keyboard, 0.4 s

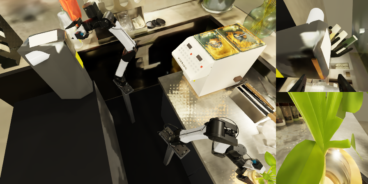R 556 975 76, 63 11 -77, -77 -1 -64, 92. L -437 510 789, -96 23 -15, -25 -95 20, 57. Camera 1058, -7 82 56, 100 8 0

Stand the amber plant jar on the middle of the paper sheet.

R> w1 x48 L> d43 r10 w9 k13 e7 j4 z31
